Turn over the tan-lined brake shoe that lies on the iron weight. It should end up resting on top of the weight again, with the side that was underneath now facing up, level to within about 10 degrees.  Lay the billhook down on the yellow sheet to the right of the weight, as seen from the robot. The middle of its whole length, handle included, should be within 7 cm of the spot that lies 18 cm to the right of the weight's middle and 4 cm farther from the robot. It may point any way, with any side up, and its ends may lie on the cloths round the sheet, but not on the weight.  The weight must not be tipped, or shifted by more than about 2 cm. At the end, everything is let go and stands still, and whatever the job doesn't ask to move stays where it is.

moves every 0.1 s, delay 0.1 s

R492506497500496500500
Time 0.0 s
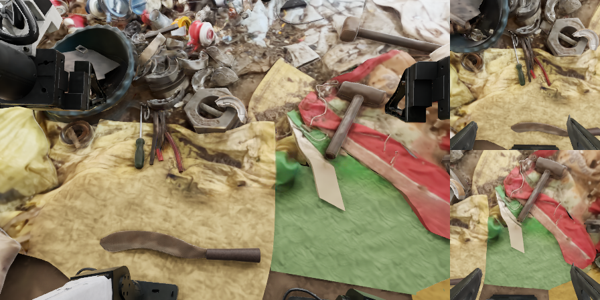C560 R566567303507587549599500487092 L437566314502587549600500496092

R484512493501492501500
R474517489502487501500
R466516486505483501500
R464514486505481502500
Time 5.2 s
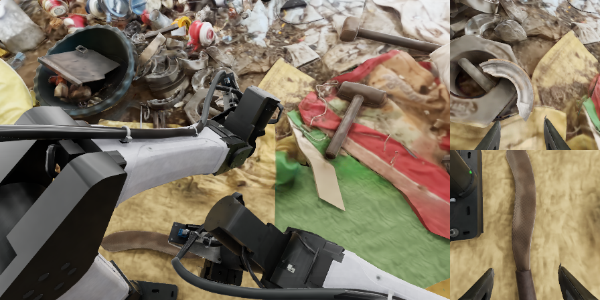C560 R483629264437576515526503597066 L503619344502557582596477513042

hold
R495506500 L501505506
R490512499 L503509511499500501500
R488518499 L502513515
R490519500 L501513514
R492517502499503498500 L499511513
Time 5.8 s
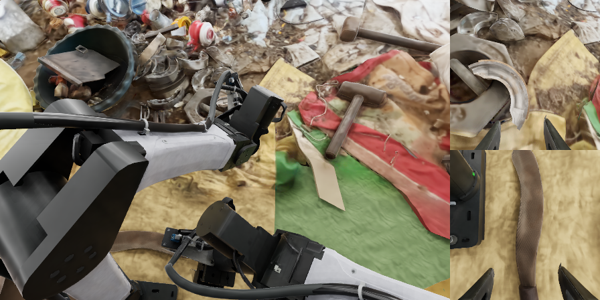C560 R479632263435575513522502598066 L505622347502557582596477513042

R494514503499504498500 L497509512499501502500
R497510504500504498500 L497506509
R497508504500504499500 L497506508
R497507505500504499500 L497505508
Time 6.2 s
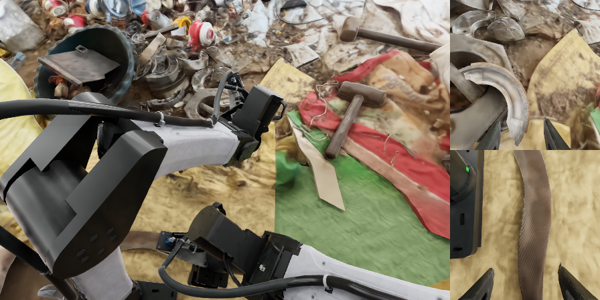C560 R476636262436576512521503598066 L505624350501557582597478514042

R497508505500504499500 L497506509
R497508505500504499500 L497507508
R497508505500504499500 L498507508
R499507505500504498500 L498506507
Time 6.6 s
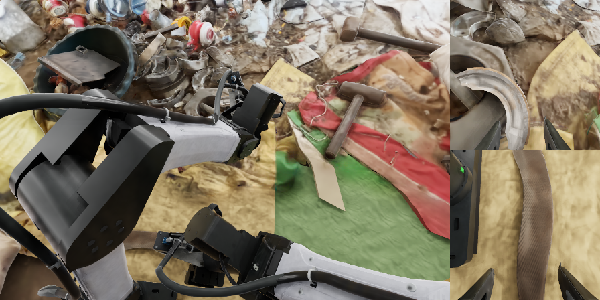C560 R474638263435575512521503598065 L505625352501556583597478514042

R500504505500504498500 L498505505
R500501505501504499500 L498503503
R500499505501504500500 L498502502
R500500505501504500500 L498502502
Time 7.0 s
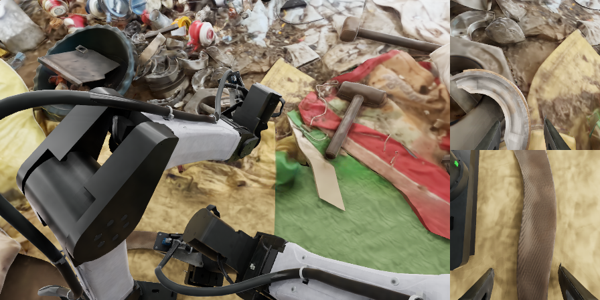C560 R474640262436576512521503598065 L505626353501557582597478514042

R501500505500504499500 L498503502
R501500504500503499500 L498502502
R501500503 L499502501
R500500502
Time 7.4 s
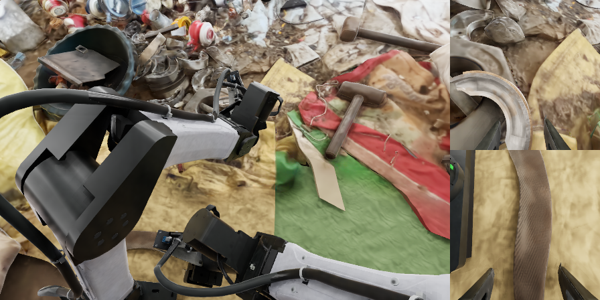C560 R474640263436576514524502597065 L505626354502557582597478513042

hold
hold
hold
R499498501
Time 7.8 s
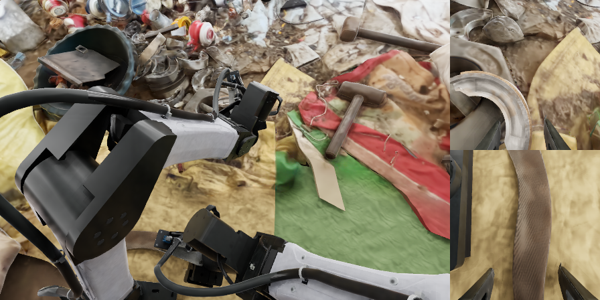C560 R474640263437577514524503597065 L505626354503558582597478512042

R498498501
R498498502500500501460 L499501500500499500460
R498498502501500501460 L499501500500499500460
R498498501501500501460 L500500500500500500475
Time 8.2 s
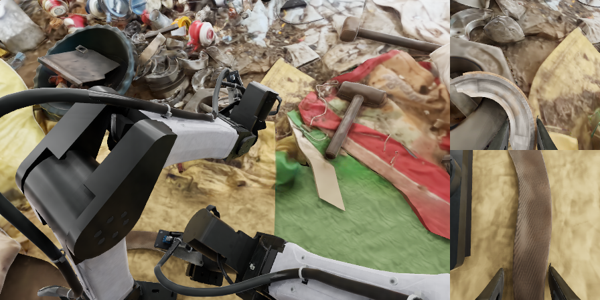C560 R475640263437577514525502597039 L505627354502558582597478512026

R498498499500500501467 L500500499500500500475
R498498499500500501467 L500500499500500500475
R498498499500500501467
R498491500 L500489499
R498484499 L500479499
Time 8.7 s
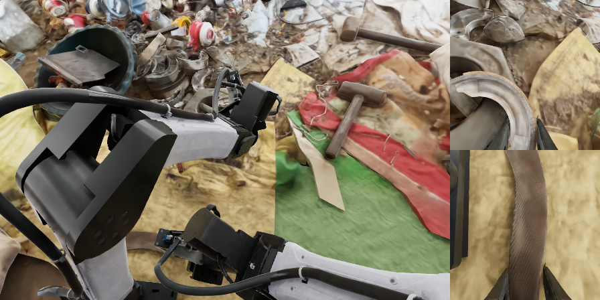C560 R475640264438577515525502597033 L505627354502558582597479512026

R498470500 L500458500
R497458500 L501437500
R493456503503499504490 L503438503505500496490
R488458506504499507490 L506445507508500493490
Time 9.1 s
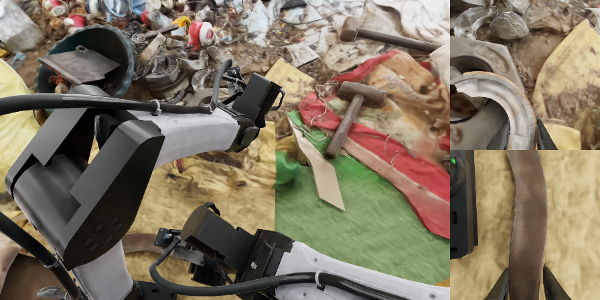C560 R478637262443582512526505596033 L504622353499563578598484514026

R484459508505499510490 L503465503506500495490
R483461508505499510490 L500479500503500497490
R484462507505499510490 L500481499503500498490
R485463507505499510490 L500481499503500498490
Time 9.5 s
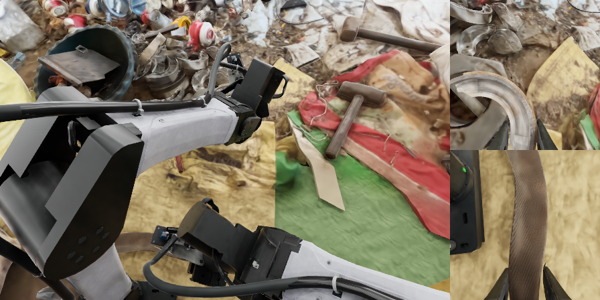C560 R478632262444582511526505596033 L505616354501560580597481513026

R485463506505499510490 L501481500503500497490
R485463507505499510490 L501484500503500498490
R485465507505499510490 L501491500
R485468506505499509490 L501497501
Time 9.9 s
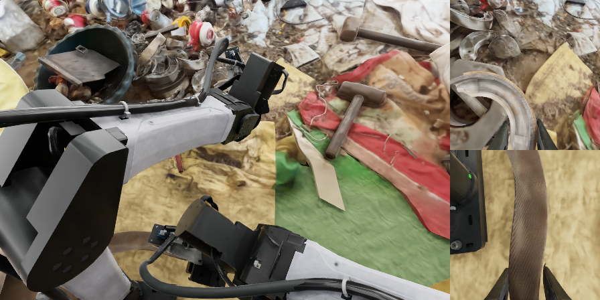C560 R478630262444582512526505596033 L505611354502558581597479513026

R486471506505499509490
R486472506505499509490
R486472506505498509490
R486472506504498509490
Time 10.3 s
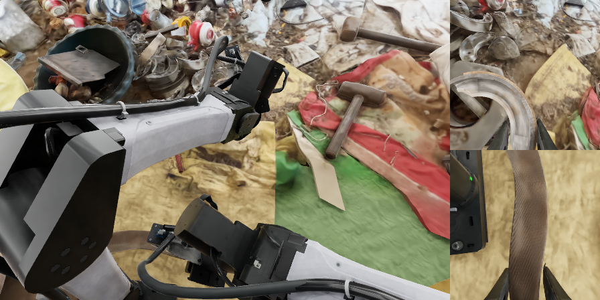C560 R478629262444582512527504596033 L505611354502558582597478513026

R487475505504498509490
R492484502503498506490
R497495500501498503490
R498499499
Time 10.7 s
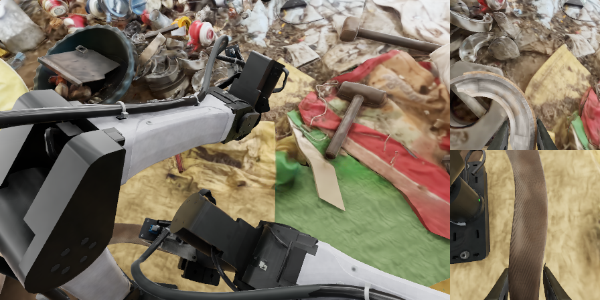C560 R475622264438577515526502597033 L505610354502558582597478513026

L500502499
hold
L500502499
L500502500
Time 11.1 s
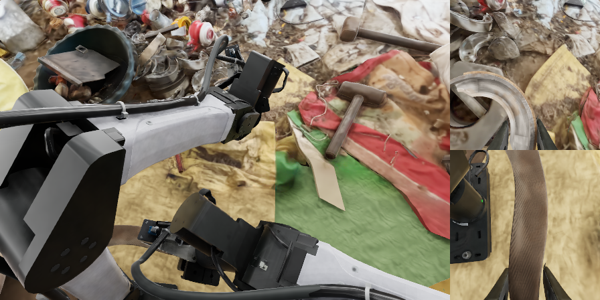C560 R474622264437577514525502597033 L505610354502558582597478513026

L500502500
L500502499
R505501509499505500490 L493493500
R510500517498508501490 L486483501
R515499527497513502490 L479470502
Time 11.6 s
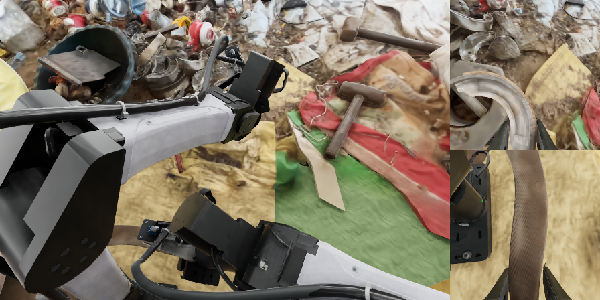C560 R474622264437576514525503597033 L504611354502559581597480513026

R518499532497516502490 L476455505502500498490
R519499532496517503490 L476448506503501496490
R514499521497512502490 L486460505503502496490
R515500520496512502490 L486466503501502496490
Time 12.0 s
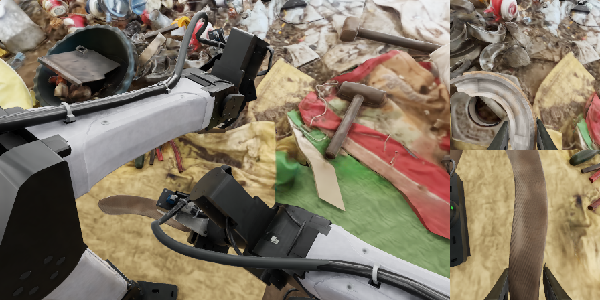C560 R479621275438575523539505592033 L496600355499559581597480515026

R516500523495513503490 L484468501498502496490
R520500530495517503490 L479462502498501495490
R514500521496513502490 L487464504501501494490
R514501523495513503490 L495472502499501490490
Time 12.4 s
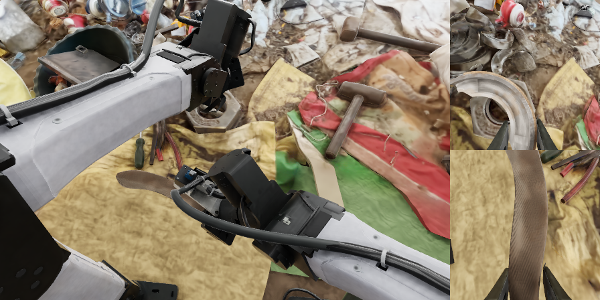C560 R484621283440574529551508586033 L489592355499562579596480517026

R516502529495516503490 L500485499493500488490
R517502532495517503490 L501492499491499486490
R519503534494518503490 L504493501492497483490
R520503536494519503490 L507500501490496482490
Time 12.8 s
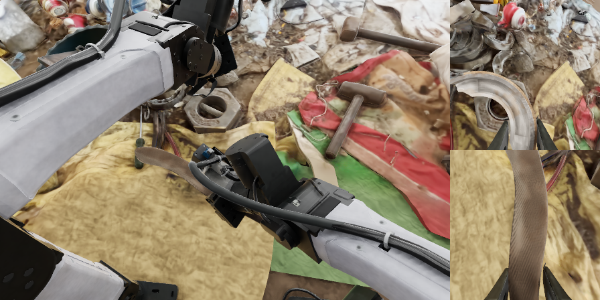C560 R489620292442573536563512577033 L487586355503566575594473520026

R518502534494518503490 L507505500488496484490
R518502534494518504490 L508508502487496483490
R519503536494519504490 L509510501487496483490
R518503534495518504490 L508509501488496484490
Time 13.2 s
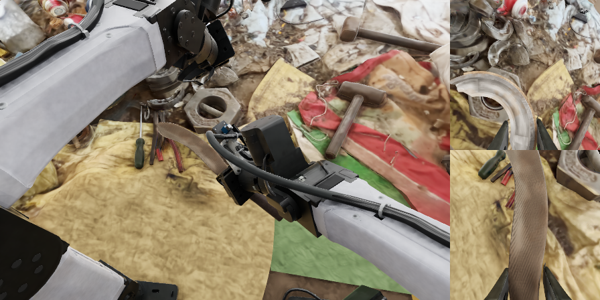C560 R495620304447573544575516564033 L487584354509572569589463528026

R519503535494519504490 L509509500487496483490
R521503536494520503490 L509508501486496482490
R520504535495519503490 L508509501487496483490
R522504536495520503490 L509509501486496483490
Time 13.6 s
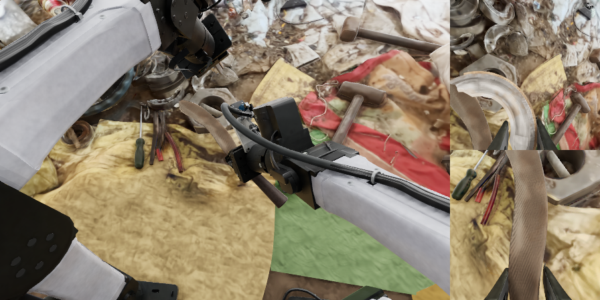C560 R500620315452573549584522549033 L488585353516578561581455537026

R524504538495521503490 L509509499485496483490
R523504535495520502490 L509508500487496484490
R525504537495521502490 L509508500487496483490
R525504538495522503490 L509508499486496482490
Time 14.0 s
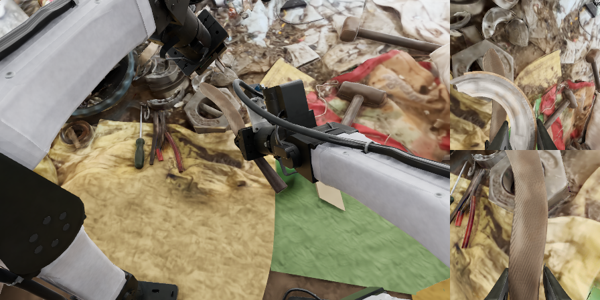C560 R506620327458573555590526533033 L489586353523582553573450547026

R524505535495521502490 L509508499486496483490
R526506535494522502490 L509508499485496483490
R527506537494522502490 L510508499484496482490
R527506534495521502490 L509507499486496483490
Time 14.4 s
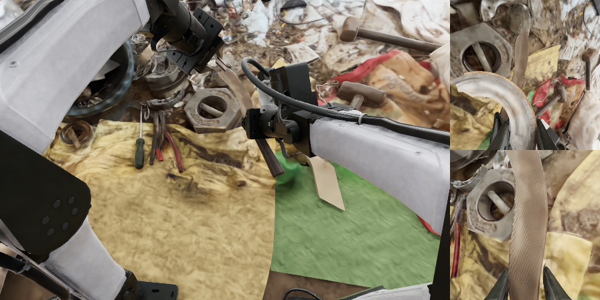C560 R511619339466573559594531516033 L489586352531584545563446556026

R529507534495522501490 L509507499485496482490
R530508535494523501490 L510507497484496482490
R527507533494522501490 L510506498485496483490
R529510534494523502490 L510507498485496482490
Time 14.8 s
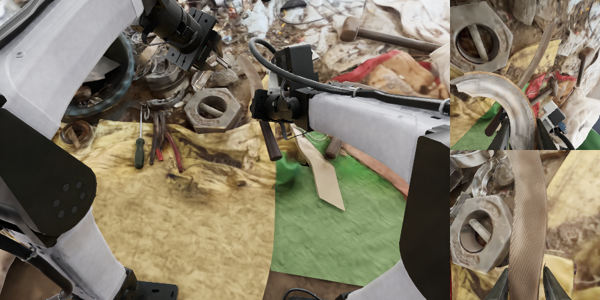C560 R517620351474574561594534499033 L490587352541584537552446566026

R530513535494523502490 L510506498484496481490
R529515532495522501490 L508506498485497482490
R525524520496518500490 L508505498485497483490
R519529509496513499490 L509505497486497484490
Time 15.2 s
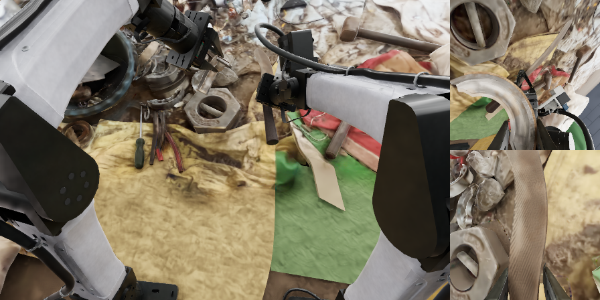C560 R522622362481576563591538482033 L491587351550581530542447574026

R514530504497509498490 L509504497487497485490
R513529501497508498490 L508504498488498486490
R513527499496507497490 L507505498489498488490
R513528495495507497490 L506506498489498488490
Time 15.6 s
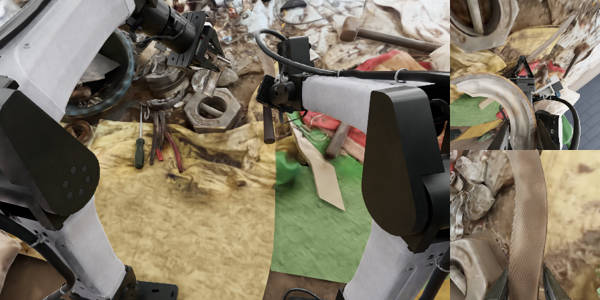C560 R523626365483575564589539478033 L492587350557578525534449579026

R514529494495506497490 L507506498489498488490
R514528494496506497490 L506506498489498488490
R514528492495506496490 L506508498488499488490
R514530490494506496490 L506509498488499488490
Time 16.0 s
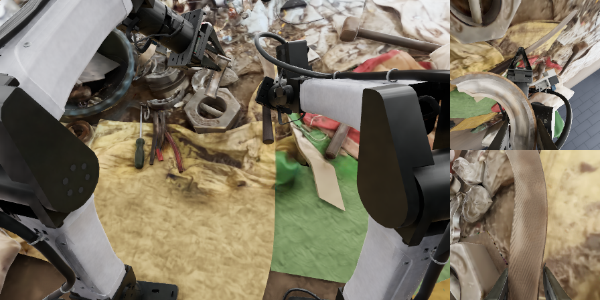C560 R523629367483574565589540478033 L493586350562575523528451583026

R514531489494506496490 L506509498489499488490
R513528489495506496490 L505508498490499490490
R513525489495506496490 L505508498492500492490
R513522490495506497490 L504509498493500494490
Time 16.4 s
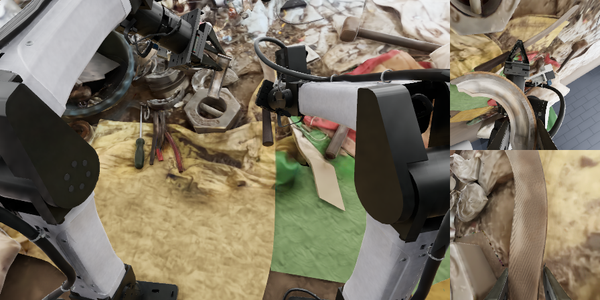C560 R524631366483575565589540477033 L494586350565573521524454585026

R513521490494505497490 L504510498493500495490
R513521490494505497490 L503510499493500495490
R511519491495505497490 L503510499494500496490
R509514493496504497490 L502508499496501497490
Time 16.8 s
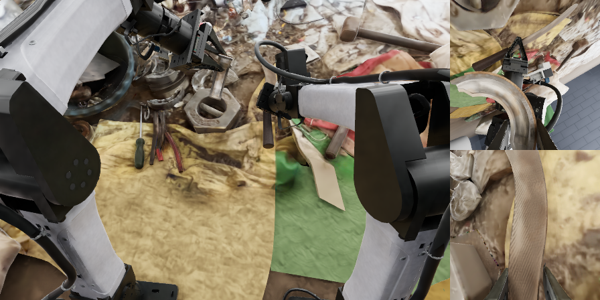C560 R525634365485576564589538475033 L494587350567571519523456587026

R506509495497503498490 L501504498498501498490
R506508495497503498490 L501502499
R505508495497502499490
R505508496498502499490
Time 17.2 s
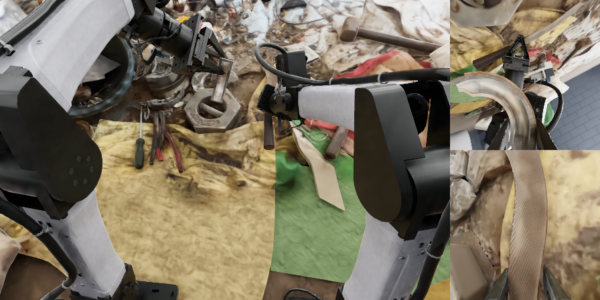C560 R525634365487576563589537474033 L495588349569570516522458588026

R504507496498502499490
R504507496498502499490
R504506496498502499490
R503505497
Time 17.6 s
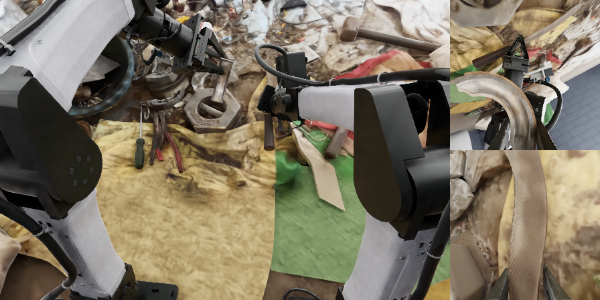C560 R526635365488576563589536473033 L495588349569570516522458588026

R500503498
R498501499
R497501499
R497501499
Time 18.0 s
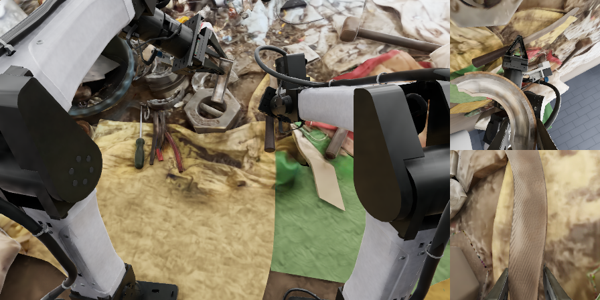C560 R527636364490577563589535471033 L495588349569570516522458588026

R497501499
R497501499
R497501499
R497501500
R497501500
R498501500
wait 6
R498499500
R498499500500499500519
R499498500500499500519
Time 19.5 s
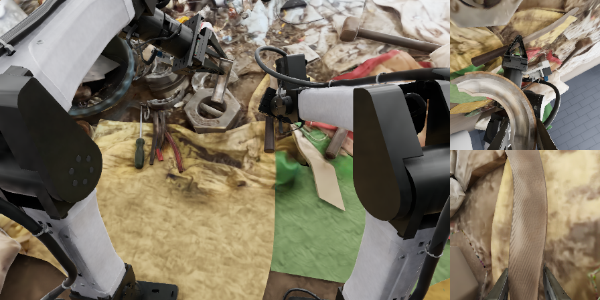C560 R527637364490578562589535471033 L495588349569570516522458588026

R499498501500499500517
R499497503
R500496503
R500496503
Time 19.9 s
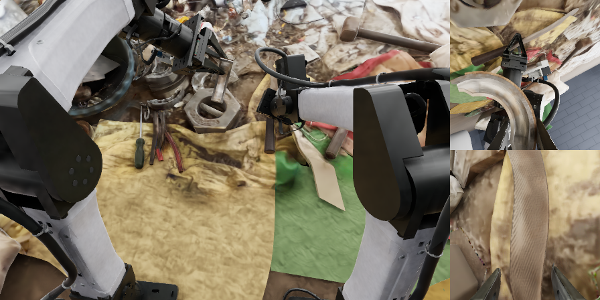C560 R527637363489578561589535471051 L495588349569570516522458588026

R500486503 L501500499494498494490
R500476503 L502499498489496488490
R498461503504499503500 L503498497485494484490
R495446504508499507500 L506497496483494481490
R495444504509499508500 L508496495485496483490
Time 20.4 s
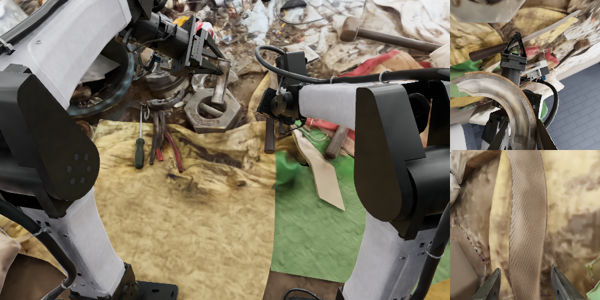C560 R527635362489581558589534470051 L494589349574566515515463591026

R491448502512498514500 L508494494484496482490
R488459498512496518500 L508493494483495480490
R486468490511495522500 L508493494480494478490
R485475482508493523500 L508490492478494477490
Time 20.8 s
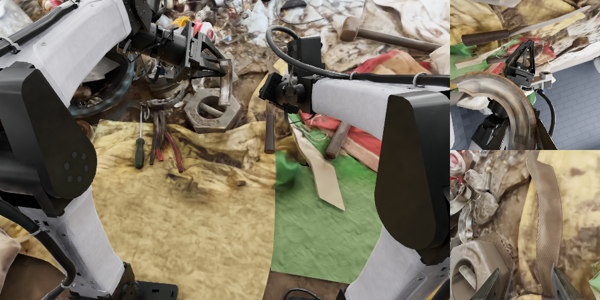C560 R525622364478570567584549476051 L496591349582556512505473596026

R483476478508492524500 L507486491483496482490
R482472477508491524500 L506483490488498487490
R482470474508490524500 L504481492494500491490
R483470472508489524500 L503481493498501493490
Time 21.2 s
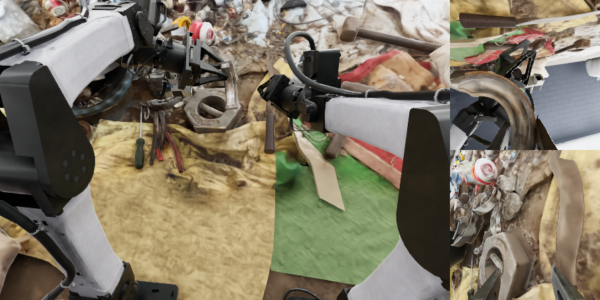C560 R522616359459556572571569487051 L497593348588547509497488599026

R483470468507488524500 L503481494499501494490
R483472466506487523500 L502482494500501495490
R483471462506486523500 L502484495500501496490
R484471460506485523500 L501486496
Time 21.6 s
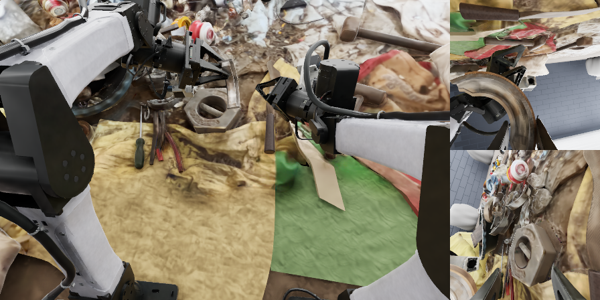C560 R519608353441536573553584502051 L498591348590543507497490599026

R488480469503488516500 L501490497
R489484470501489514500 L500494499
R490484471502490512500 L500498500
R491483470502490512500
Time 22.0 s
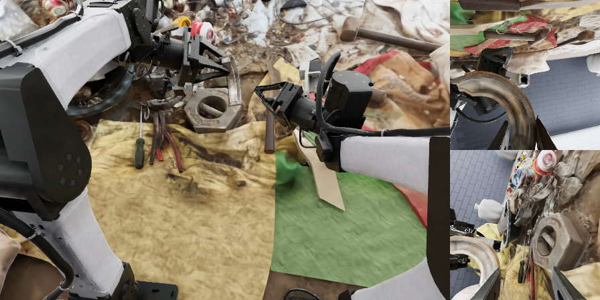C560 R516602345429520567537592513051 L498588347591541507497490599026

R493485475502492510500
R491488480501493508495
R489491485500494506495
R488493488500495505500
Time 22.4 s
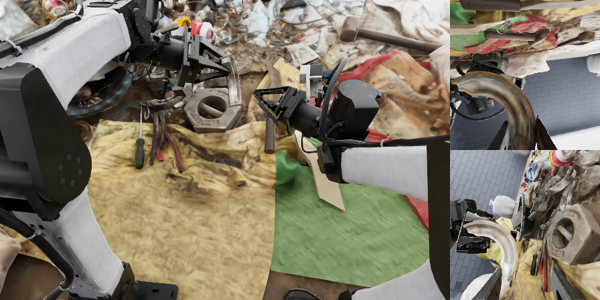C560 R514598340423510563527595518048 L498588346591541507497490599026

R488494490501496504500
R488497490500496504500
R486500490499496503500
R487503491498496503500
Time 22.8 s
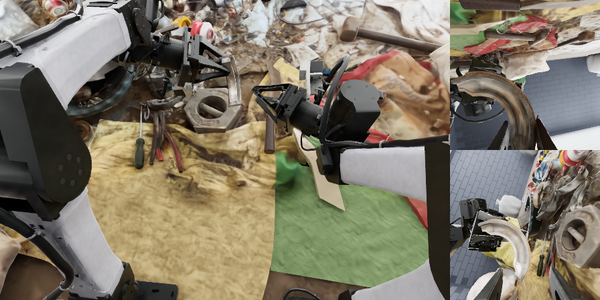C560 R513594339421505561523595522047 L498588347591541507497490599026

R489505492498497502500
R492507493498498501500
R494508493498498501500
R495508494
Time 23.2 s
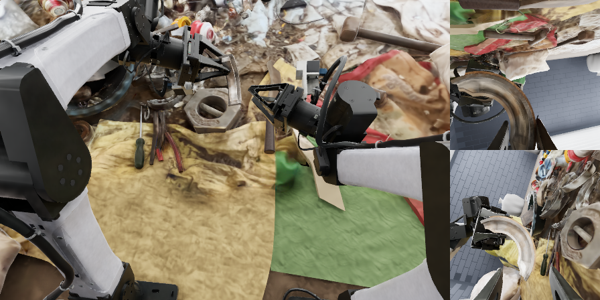C560 R511593338420503560520595522047 L498587347591541507497490599026

R495508494
R495507494
R495505495
R497503497
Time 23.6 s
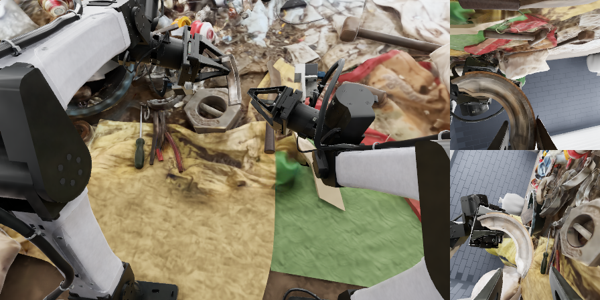C560 R510594337420503559520596521047 L498587347591541507497490599026

R499502498
R500501499
hold
hold
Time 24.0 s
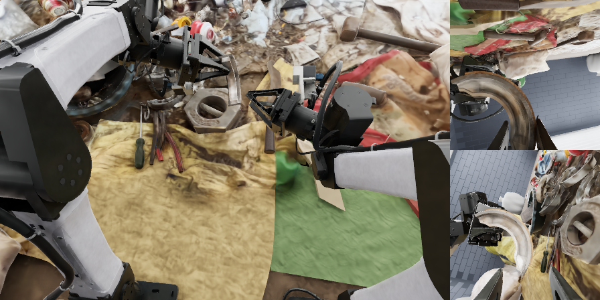C560 R510595336419504559520596521047 L498588347591541507497490599026

hold
R494499503
R488498505
R484498509500502500500
R486495513501503500500
R490493516501505500500
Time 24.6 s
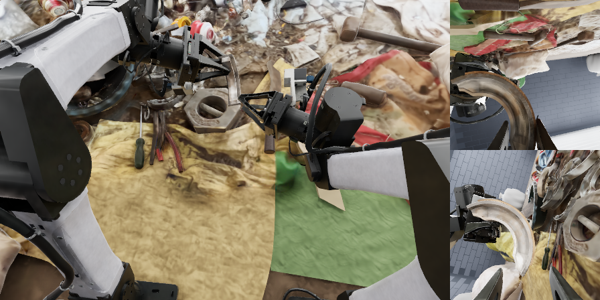C560 R505597335417504556519596520047 L498588347591542507497490599026

R494491517502505500500
R496492517502505500500
R496493517502504500500
R496493516501504500500
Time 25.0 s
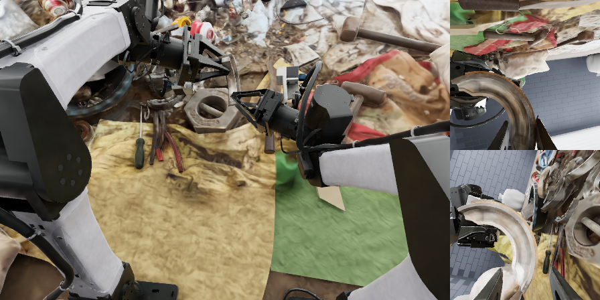C560 R502596337418504557519596521047 L498588347591542507497490599026

R495492515501504500500
R497492514502504500500
R499492513502504500500
R501493512502504500500
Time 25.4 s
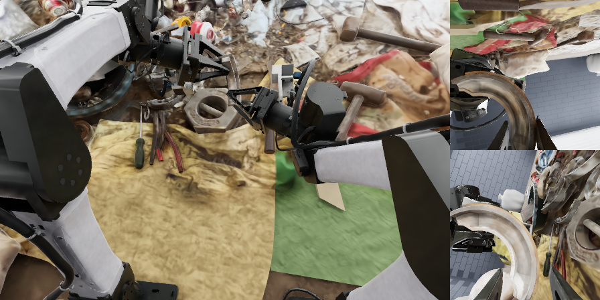C560 R500597339418505557519596520047 L498588347591542507497490599026

R502492511502503500500
R502492510502503500500
R502492510502503500500
R502492510502503500500
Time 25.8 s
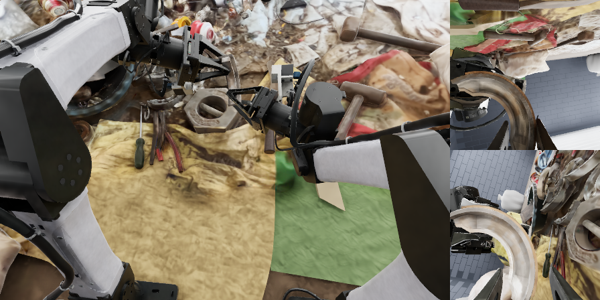C560 R499596339418505557520596520047 L498588347591542507497490599026

R502494508
R501497505
R501499503
hold
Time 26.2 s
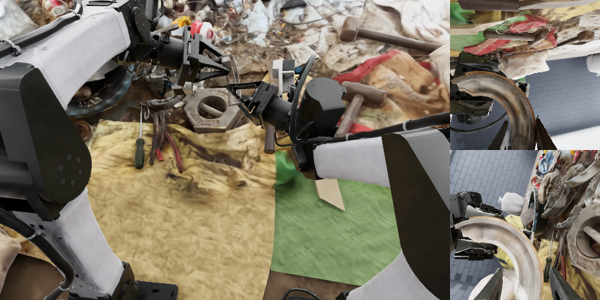C560 R500595341420504559520596521047 L498588347591542507497490599026

hold
hold
hold
R500500499500500500460
R500500499500500500460
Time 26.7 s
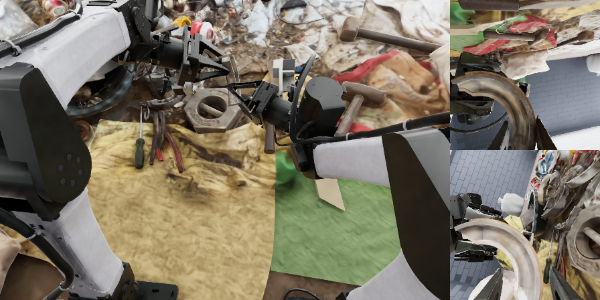C560 R500595342420504560520596521036 L498588347591541507497490599026

R500500499500500500474
R500500499500500500474
R500499499500500500475
L500501500500500500517
